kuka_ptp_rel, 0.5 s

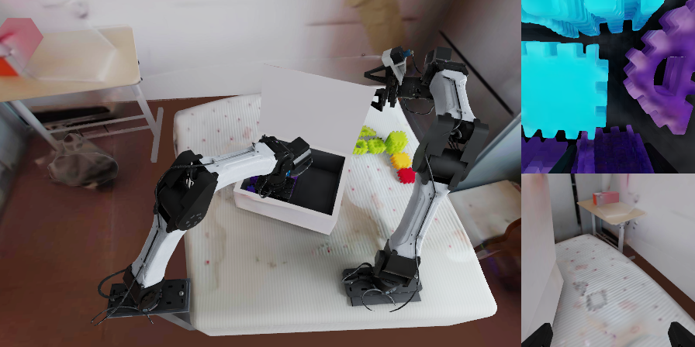R joints -21 124 116 -63 -74 -69, 487 -318 250, 42 87 -26, 90 -44 -1, 94. L joints -55 128 101 -60 -3 -32, 264 -43 30, 8 -1 -100, -39 -92 -2, 52. Camera -172 22 865, 53 -3 -85, -7 -100 -1

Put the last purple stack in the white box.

R: GRIP(94.6)
L: GRIP(39.0)
